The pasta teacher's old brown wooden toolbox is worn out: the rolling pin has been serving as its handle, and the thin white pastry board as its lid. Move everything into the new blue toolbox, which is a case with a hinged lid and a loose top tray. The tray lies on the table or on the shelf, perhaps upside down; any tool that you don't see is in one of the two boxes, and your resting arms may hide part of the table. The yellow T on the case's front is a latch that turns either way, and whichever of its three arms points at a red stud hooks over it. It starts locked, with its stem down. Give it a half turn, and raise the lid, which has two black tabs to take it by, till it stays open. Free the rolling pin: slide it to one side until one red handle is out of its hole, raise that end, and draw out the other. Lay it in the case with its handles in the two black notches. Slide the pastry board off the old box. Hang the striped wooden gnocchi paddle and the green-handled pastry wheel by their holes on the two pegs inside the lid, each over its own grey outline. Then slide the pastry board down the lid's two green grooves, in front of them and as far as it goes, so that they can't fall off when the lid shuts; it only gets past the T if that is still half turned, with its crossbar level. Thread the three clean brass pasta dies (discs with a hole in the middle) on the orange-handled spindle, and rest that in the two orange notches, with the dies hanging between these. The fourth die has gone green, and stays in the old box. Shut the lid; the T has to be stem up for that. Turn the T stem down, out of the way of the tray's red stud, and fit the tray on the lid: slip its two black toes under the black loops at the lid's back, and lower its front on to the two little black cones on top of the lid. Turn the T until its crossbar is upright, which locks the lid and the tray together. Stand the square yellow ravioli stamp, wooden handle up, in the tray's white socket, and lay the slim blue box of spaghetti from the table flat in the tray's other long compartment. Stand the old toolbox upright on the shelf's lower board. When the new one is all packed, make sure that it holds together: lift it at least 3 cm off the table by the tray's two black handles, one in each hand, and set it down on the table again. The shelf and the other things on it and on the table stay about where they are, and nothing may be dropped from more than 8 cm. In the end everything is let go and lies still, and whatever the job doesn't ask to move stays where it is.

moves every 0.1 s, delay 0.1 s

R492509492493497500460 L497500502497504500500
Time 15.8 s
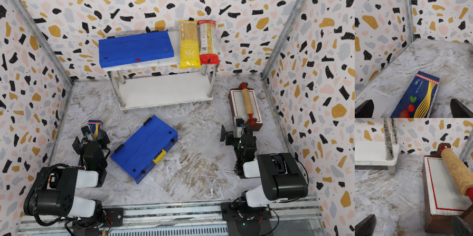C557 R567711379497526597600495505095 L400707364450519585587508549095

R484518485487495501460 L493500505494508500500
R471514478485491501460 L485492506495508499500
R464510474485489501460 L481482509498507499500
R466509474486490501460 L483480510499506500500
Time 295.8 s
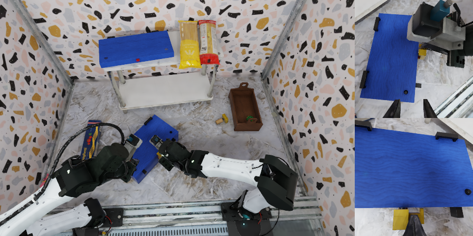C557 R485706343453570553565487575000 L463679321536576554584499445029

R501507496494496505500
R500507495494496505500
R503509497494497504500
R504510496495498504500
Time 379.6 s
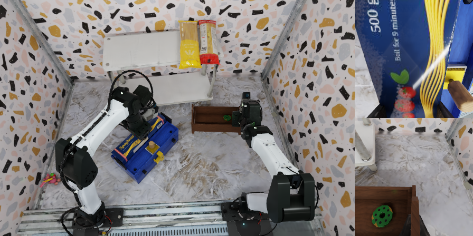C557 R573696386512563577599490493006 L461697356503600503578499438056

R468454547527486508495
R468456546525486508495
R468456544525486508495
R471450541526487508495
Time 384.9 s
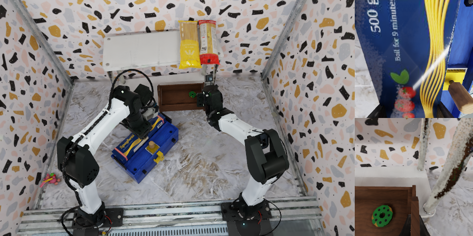C557 R533690415497541591600498505006 L461697356503600502578499438056

R485515532497503500495
R486517533497503500495
R487518533496503500495
R488517533497503500495
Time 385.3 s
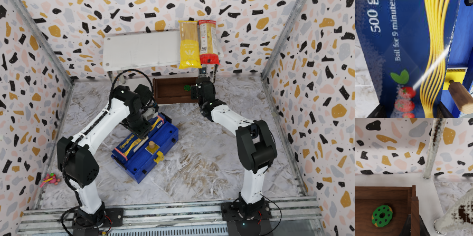C557 R527690426497541591600498504006 L461697356503600502578499438056

R489517531497503500495
R493517523497503501495
R494517519497502501495
R495518517497502501495
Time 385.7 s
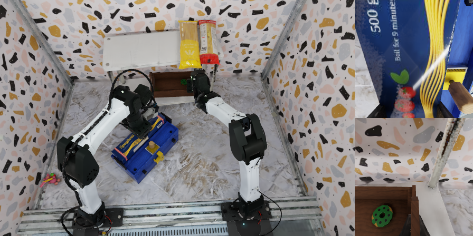C557 R524690434498541591600498503006 L461697356503600502578499438056

R496517517497502501495
R496517516498502501495
R498517514497502501495
R499518511497502501495
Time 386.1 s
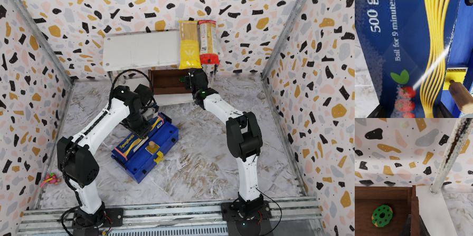C557 R522689439498541591600498503006 L461697356503600502578499438056

R499520510498502501495
R499522509498502501495
R499523511498502501495
R499521511
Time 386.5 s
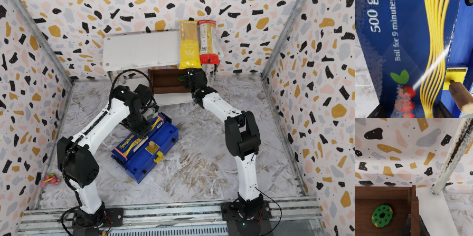C557 R521691440498542591600498503006 L461697356503600502578499438056

R500518509
R501516506
R501515506
R501515505
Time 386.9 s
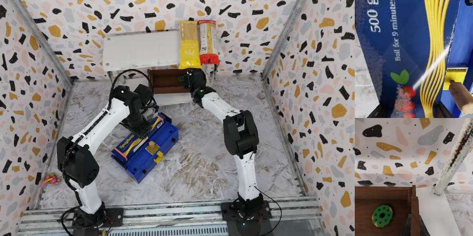C557 R521692441498542591600498503006 L461697356503600502578499438056

R500515505
R501514504
R501509503
R501501502
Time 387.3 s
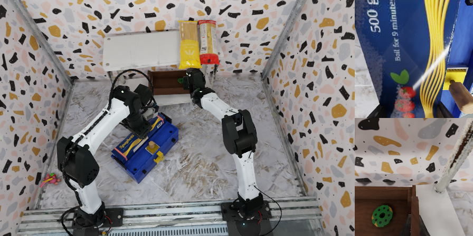C557 R521697442498544590600498503006 L461697356502600502578499438056

R500494502
R500493502
R500494502
R500496501
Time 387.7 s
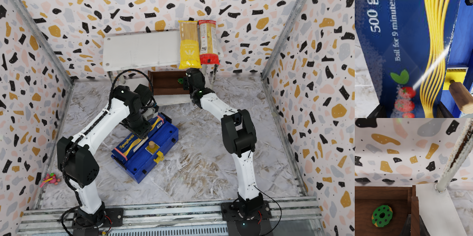C557 R521696442499544590600499502006 L461697356503600502578499438056

R500498500
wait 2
R501499500501500500495 L500503501
R501500500502500501495 L501505502
R501502500 L501508502
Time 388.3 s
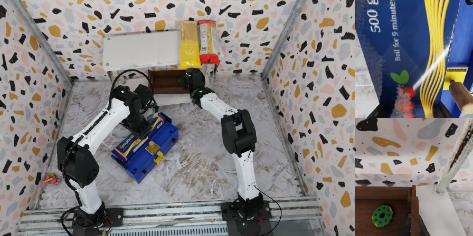C557 R521695442499542591600499502006 L461697356502600501578499438056

R501506499 L501509503
R501511497 L502510504
R502515496 L502510504
R502516496 L502510504
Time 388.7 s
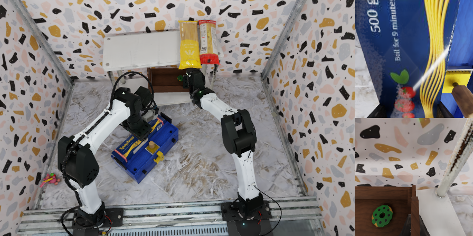C557 R520694443498539592600501502006 L461700355502600500578499438056

R502516497 L502512504
R502514497 L502511504
R502515497 L502513504
R502518496497500499495 L501514503
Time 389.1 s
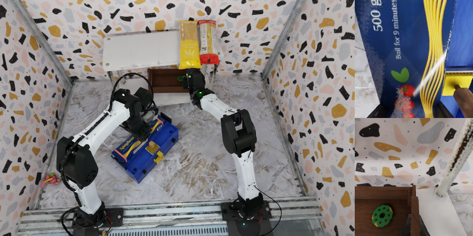C557 R520695443498539592600501502006 L461701356502600501578499438056

R502518496497500498495 L501514502
R502517496496500498495 L501511502
R502515497497500498495 L501511502
R501515497497500499495 L501511502
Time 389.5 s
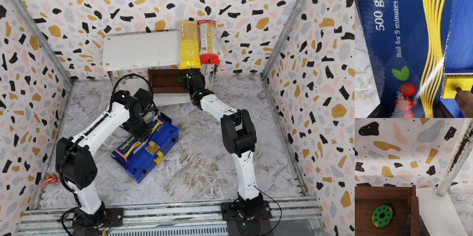C557 R520695443498539592600501502006 L461702356503600503578499438056

R502515497497500499495 L501511502
R502515497497500499495 L501511502
R501514497497500499495 L501511502
R501511498 L501510502
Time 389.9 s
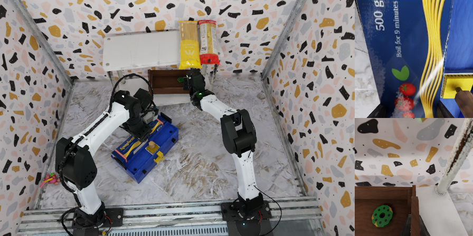C557 R521697442498540592600500502006 L461702356503600503578499438056

R501507499 L501510502
R501505500 L501510502
R500504500 L501510502
R500504499 L501510502
R500504499 L501510502
R500504500 L501510502
R500504499 L501510502
R500504499 L501510502
R500504499 L501510502
R500504499 L501510502
R501504500 L501510502
R500504500 L501510502
R500504499 L501510502
R500504500 L501510502
R500503500 L501510502
R500504499 L501510502
R500503500 L501510502
R500503500 L500510502
R500503500 L500505501
R500503500 L500501500499501499490
R501503500 L501499502
R500503500 L502497504500500499490
R500503500 L503497506501500498490
R500503500 L504497508
R500503500 L504499508503501497490
R500503499 L505501509504501496490
R500503499 L504503508504501496490
R500503500 L504506508504501496490
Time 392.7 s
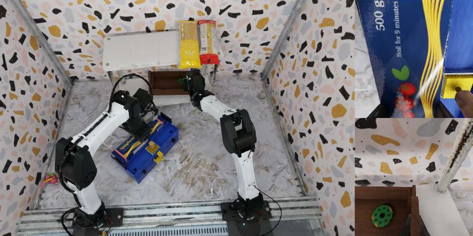C557 R521698442499540592600500502006 L461702356504600503578499438056

R500503500 L503508506504501496490
R500503500 L502510504502501497490
R500503500 L502510504
R500503499 L502510504
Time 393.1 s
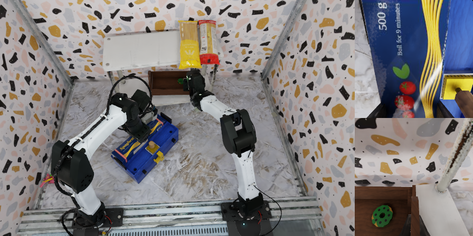C557 R521698442499540592600500502006 L461702356506600507578499438056

R500503499 L502510504
R500503499 L502510504
R500502500 L502510504
R500503499 L502510504
R501503499 L502510504
R500503499 L502510504
R500502499 L502510504
R500502499 L502510504
R501502499 L502510504
R500502499 L502510504
R500502499 L502510504
R500502499 L502510504
R500502499 L502510504
R501502499 L502510504
R500502499 L502510504
R500502499 L502510504
R500502499 L502510504
R500502499 L502510504
R500502499 L502510504
R500502500 L502510504
R500502500 L502510504
R500502500 L502510504
R500502499 L502510504
R500502499 L502510504
R500502500 L500505501
R500502500 L499500498498501500490
R500502500 L499495499
L500491500499501500490
L501489502500501499490
L503487504501501498490
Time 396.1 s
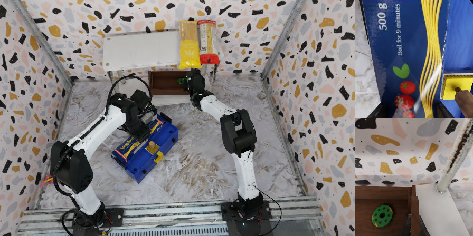C557 R521698442499540592600500501006 L461702356507599507578499438056

R501502500 L503487505
L503487505
R501502500 L503488504
L504489504
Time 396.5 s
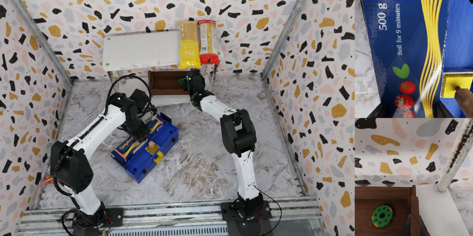C557 R521698442499540592600500501006 L460701356508599507578498437056

L504489504
L504489504
L503491504
L502494502
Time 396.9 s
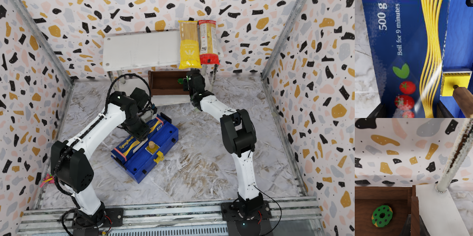C557 R521698442499540592600500501006 L461699357508599507578498437056

L502498501
hold
hold
hold
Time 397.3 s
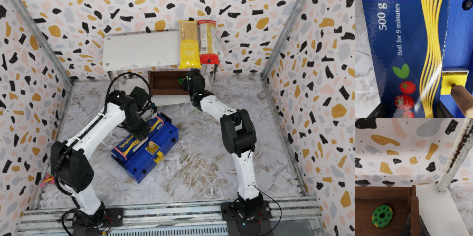C557 R521698442499540592600500501006 L461698357508599507578498437056

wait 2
L502500502502499499490
L503501504503498498490
L503502504504499498490
L502504503504499497490
L500506500504499497490
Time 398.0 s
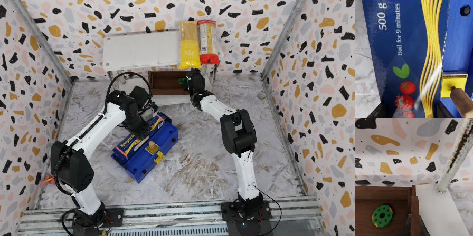C557 R521698442499540592600500501006 L462699358510599509578498437056

L499506498504499497490
L499503498504499497490
L499500498504499497490
L499500499504499498490
